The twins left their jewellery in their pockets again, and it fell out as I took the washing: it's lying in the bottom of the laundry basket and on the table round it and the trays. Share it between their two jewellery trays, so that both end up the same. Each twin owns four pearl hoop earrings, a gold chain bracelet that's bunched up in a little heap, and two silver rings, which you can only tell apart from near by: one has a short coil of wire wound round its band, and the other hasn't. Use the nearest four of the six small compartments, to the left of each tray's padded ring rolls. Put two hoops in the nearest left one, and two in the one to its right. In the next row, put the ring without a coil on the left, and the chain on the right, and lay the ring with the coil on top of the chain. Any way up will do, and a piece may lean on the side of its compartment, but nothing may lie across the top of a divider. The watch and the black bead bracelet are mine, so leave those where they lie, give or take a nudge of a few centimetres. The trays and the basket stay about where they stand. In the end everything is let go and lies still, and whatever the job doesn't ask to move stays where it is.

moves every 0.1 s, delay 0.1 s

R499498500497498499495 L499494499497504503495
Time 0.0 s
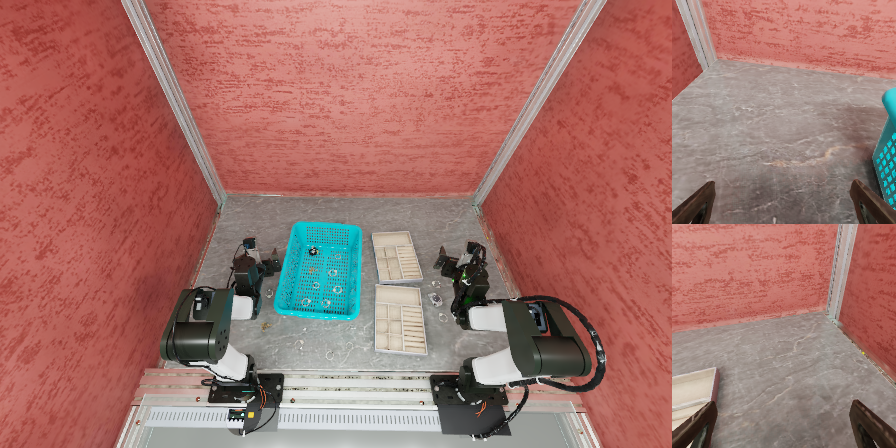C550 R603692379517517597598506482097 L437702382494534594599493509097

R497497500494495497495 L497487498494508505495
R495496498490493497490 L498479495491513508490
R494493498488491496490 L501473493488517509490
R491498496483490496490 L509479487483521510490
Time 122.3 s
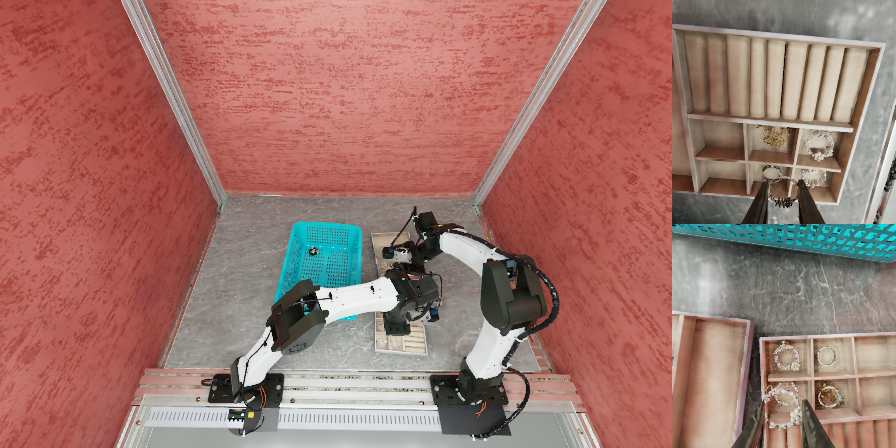C550 R552710368452588501496497600028 L546711321509600499500499400022

R502505506499495505500 L509504508502496505500
R500503506499496505500 L507504507502497504500
R498499506500496505500 L506502506502497504500
R496497505500497505500 L505499506503498502500
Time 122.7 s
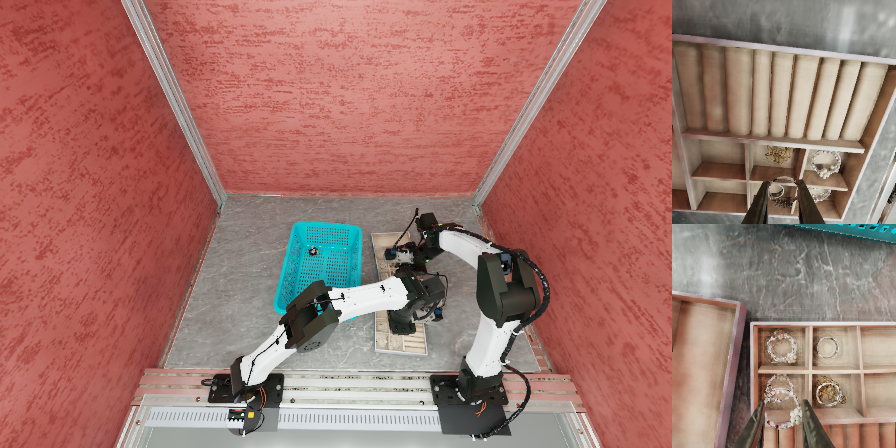C550 R555714370453588499493498600028 L549714322504600498502498400022

R495497501499498505500 L504499506503498501500
R495499499499498505500 L502500505503498500500
R495501498498499505500 L503501505504498499500
R495503497498499504500 L503503506504498499500
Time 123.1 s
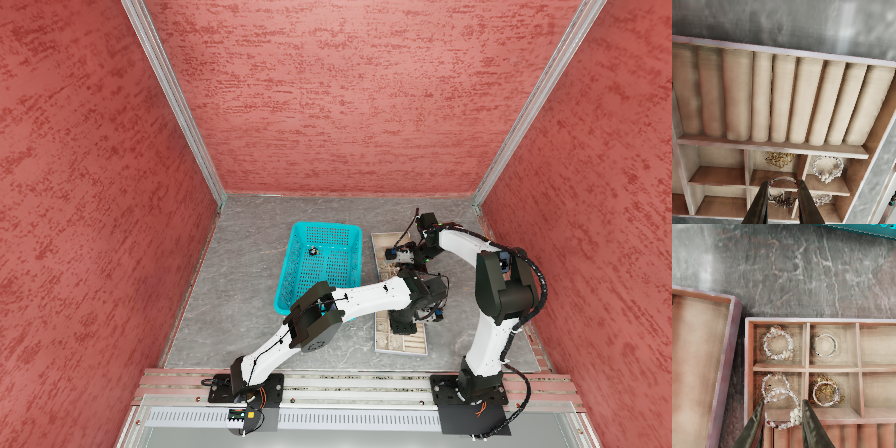C550 R556715371453588499493497600028 L549715322502600497502497400022

R495502496497499504500 L503503506504498499500
R495501495497499504500 L504501506504498499500
R495501494497499504500 L504499506504498499500
R495500494497499504500 L504499506504498499500
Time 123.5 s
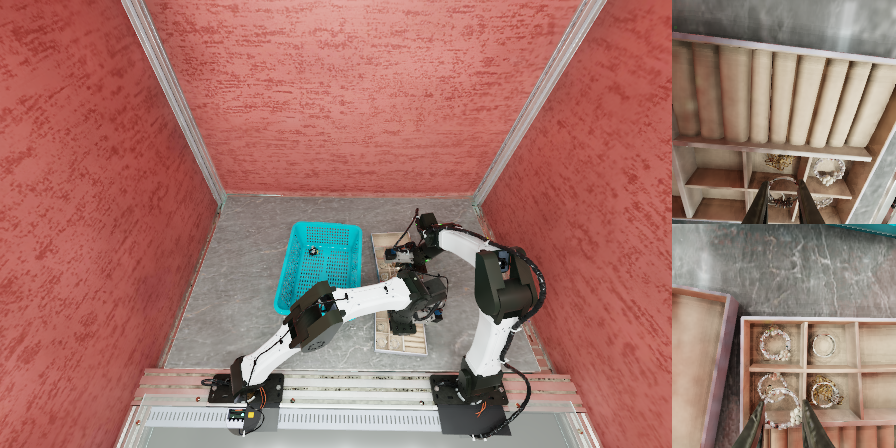C550 R556716371453588499493497600028 L549716322502600497502497400022

R495500494497499504500 L504499505503499499500
R495499494497499504500 L504499505503499499500
R495499494497499504500 L504499505503499499500
R496500495497499503500 L504499504502499498500
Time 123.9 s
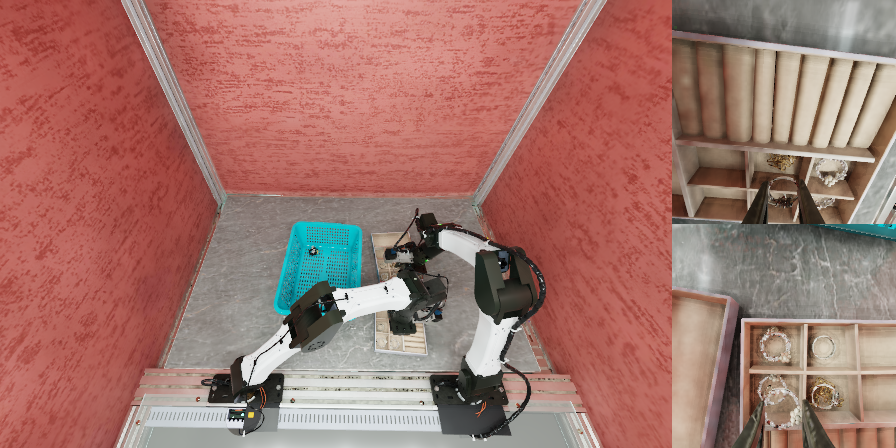C550 R555716371451587499492497600028 L549716322501600498503498400022

R498500495497500502500 L504498503
R499500497 L503498502
L501498501
hold
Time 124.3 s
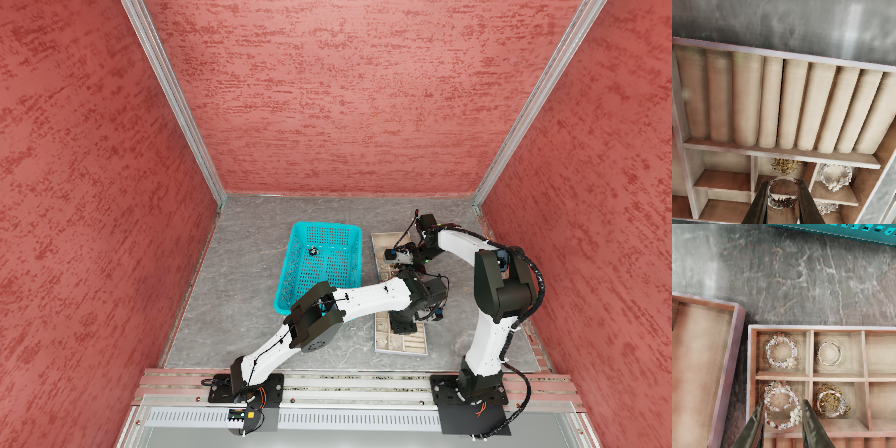C550 R554716370449586496492499600028 L550716323503600500503500400022

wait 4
R501503500 L499503500500500501500
R501506499499500499500 L499508499499500502500
R501508499498500499500 L498511499499500503500
R501510499 L497514499499500504500
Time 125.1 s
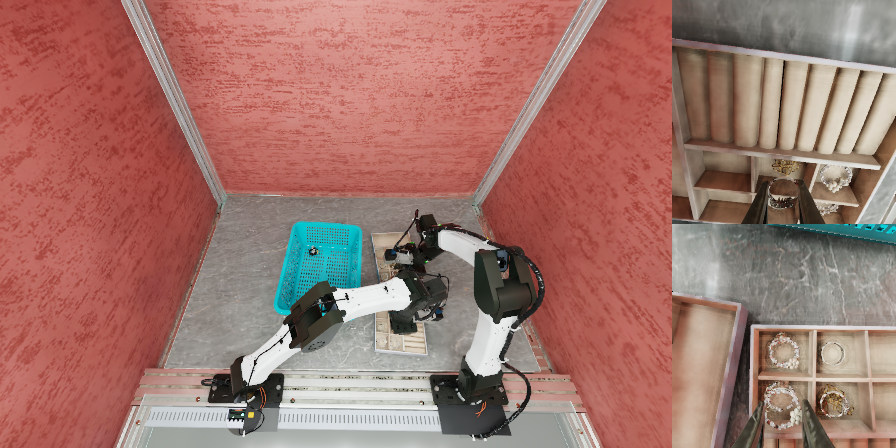C550 R554716369449586495492501600028 L550716323503600500503500400022

R501508499498500499514 L497514499499500504514
R501506499499500499505 L498512499499500503500
R500505500 L498509499499500503496
R501506497498500499495 L498508499499500502491
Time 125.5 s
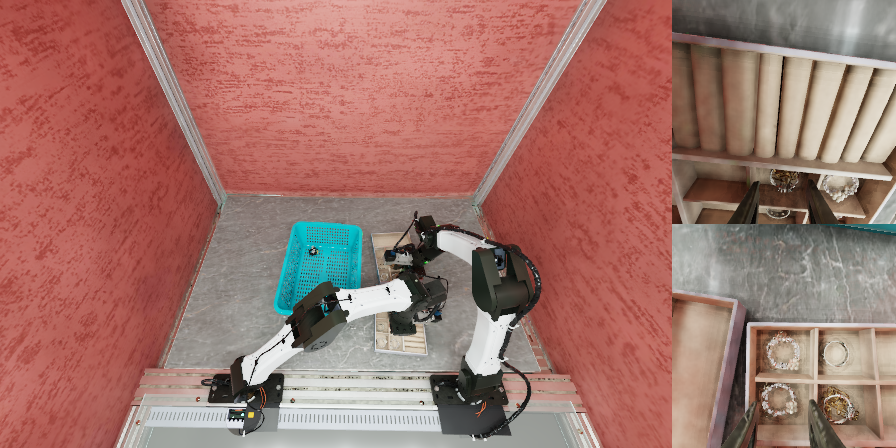C550 R554718369449586494492502600035 L549719323500600500503500400032

R500488501504500500500 L502484501501500497500
R499470505510500501500 L506459502504500491500
R501464503508505499500 L496448499503501487500
R502461500505510496500 L487440495501502484500
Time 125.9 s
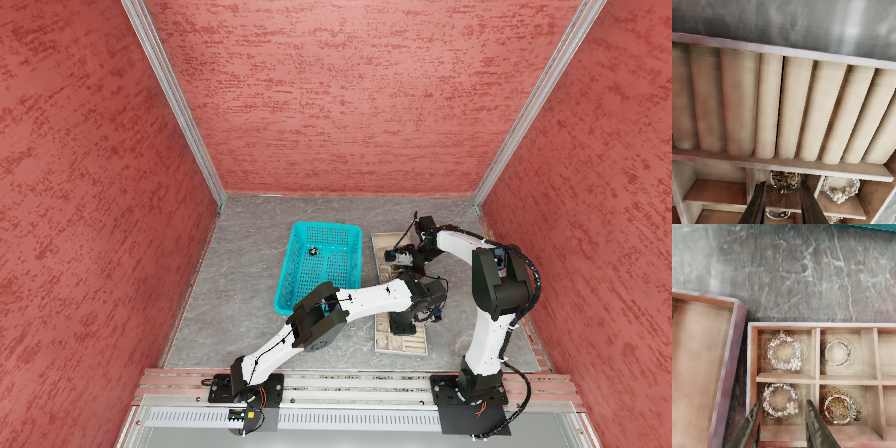C550 R554717369449586495492501600033 L549718323501600500503500400025

R504468497501515494500 L474447490501502484515
R506478495499517492500 L469461487500501486515
R507483495498517492500 L468476488499501489508
R505487496499513493500 L481486492499501491500
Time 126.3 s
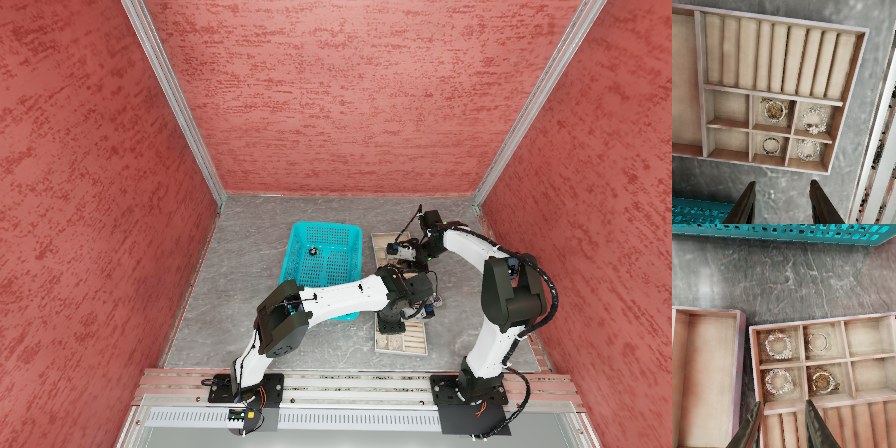C550 R556709369452588502505500600033 L539703319513599501503501400040

R506485496500515493508 L487488494499501491500
R507483495500517492507 L488488494500501490500
R507482495501517492500 L486489493500501491500
R508480496501519492500 L492487496500501492500
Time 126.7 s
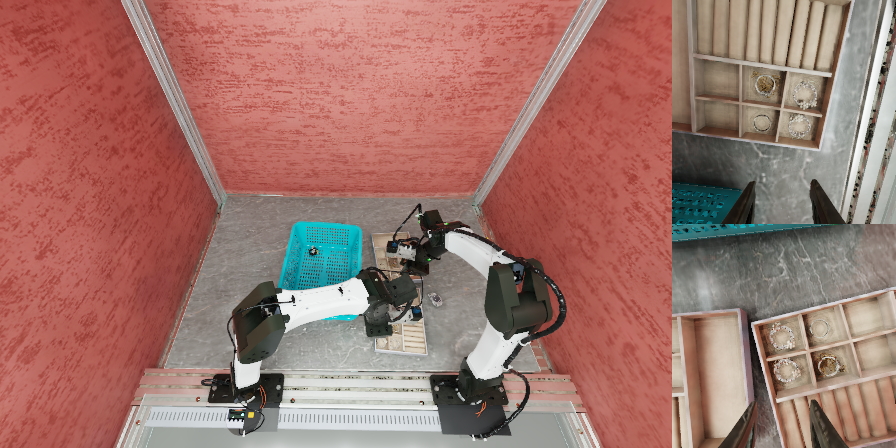C550 R557706367457590505519504598039 L532702316517598500504500400040

R509482496501519491500 L501488499500501493500
R509484495500518492500 L503492500500501495500
R508484497501518492500 L502495500500501497500
R508484499501518492500 L501495500500501497500
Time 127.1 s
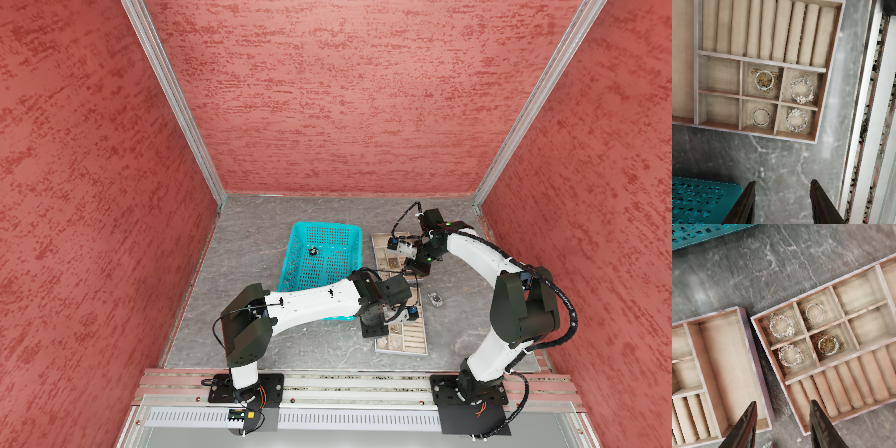C550 R559703365465593508535505593039 L531700316521598501504500400040

R507484501502517493500 L501495500499501497500
R507487501501517493500 L500495500
R507488501501516493500 L500495499
R505487503503512494500 L500496499
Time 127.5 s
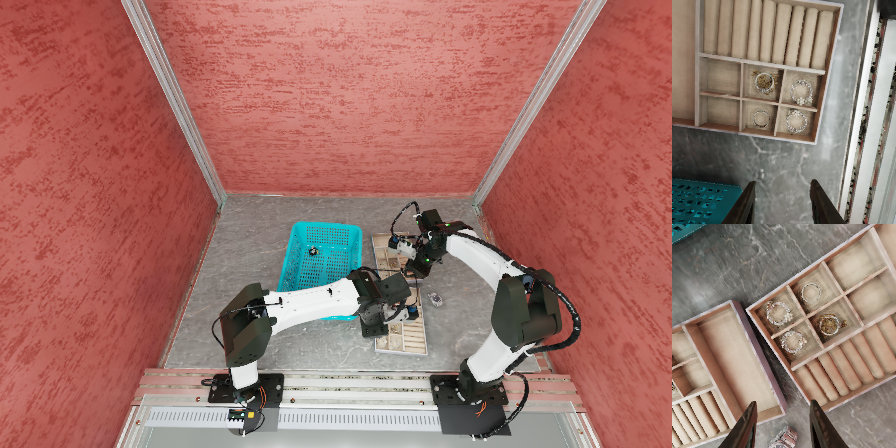C550 R561703363472596508549508587039 L532699316523597500504499400040

R503486505505507496500 L500498499
R501485507507504497500
R500484508507502498500
R500484508507501498500
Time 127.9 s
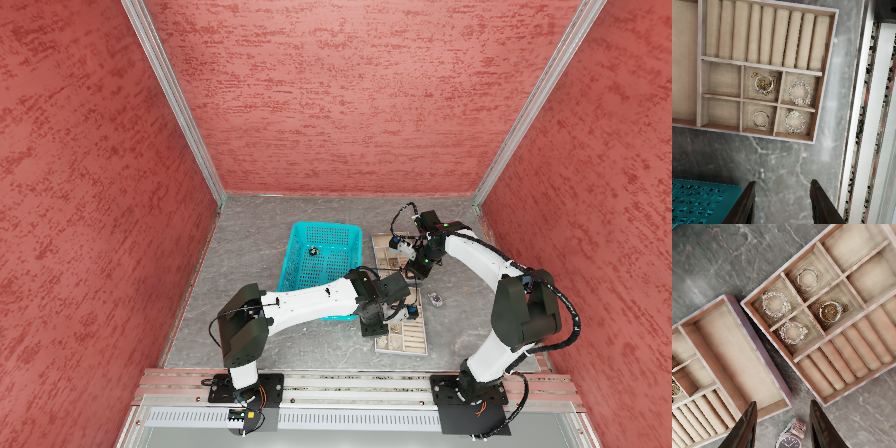C550 R562704362476597506556508583039 L532698316524597500503499400040

R499484508507501498500
R499485508507501499500
R499490506505500500500
R500496504
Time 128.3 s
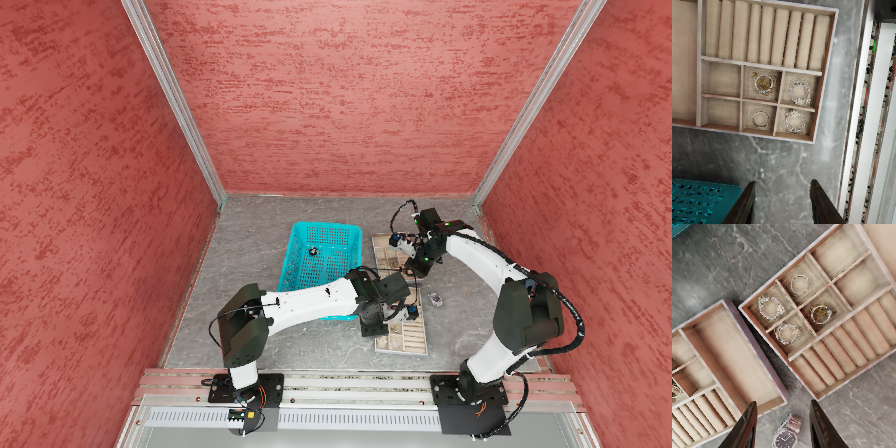C550 R562700363477597511556504582039 L532699316524597500503499400040

R500500503
R500501502
R500501502
R500501502
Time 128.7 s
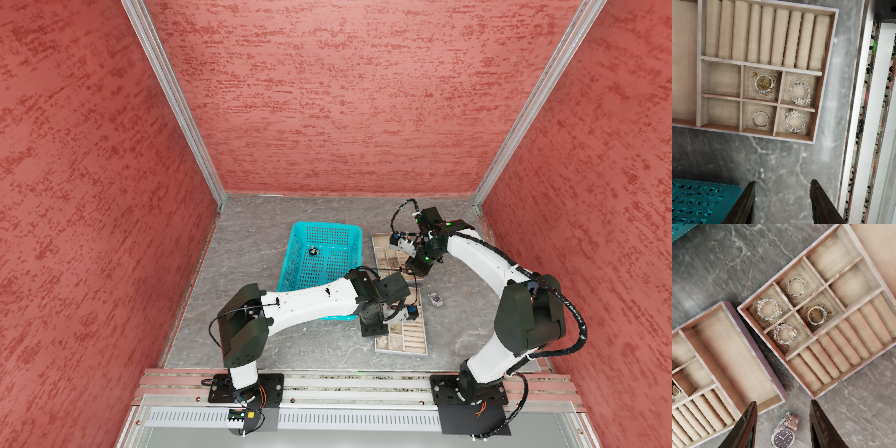C550 R562699364477597513557503582039 L532699316524597500503499400040

hold
hold
hold
hold
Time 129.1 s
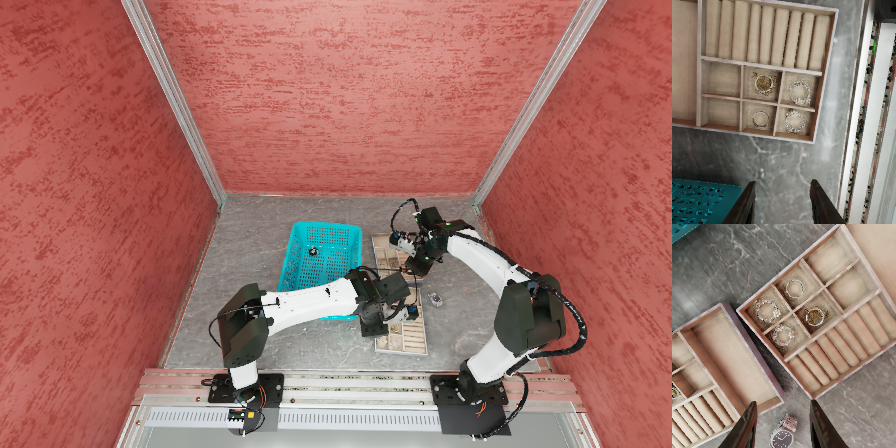C550 R562699364477596513557502582039 L532699316524597500503499400040

hold
hold
hold
hold
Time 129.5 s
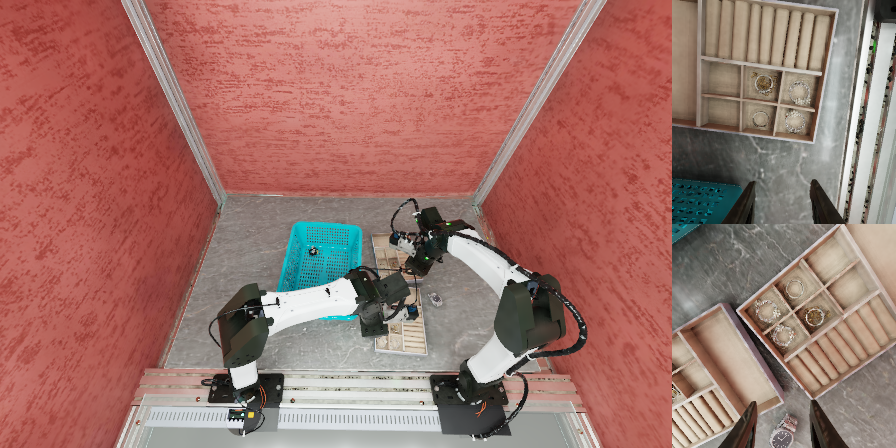C550 R562699364477596513556502583039 L532699316524597500503499400040

hold
hold
hold
hold
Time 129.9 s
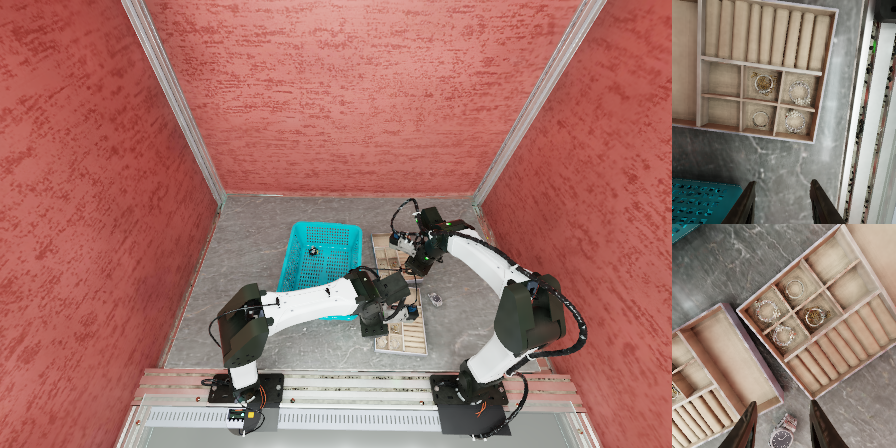C550 R562699364477596513556502583039 L532699316524597500503499400040

hold
hold
hold
hold
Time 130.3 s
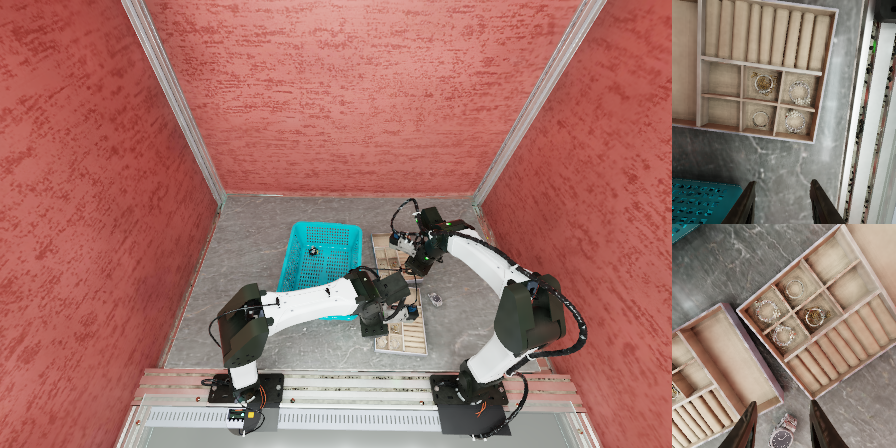C550 R562699364477596513556502583039 L532699316524597500503499400040

done
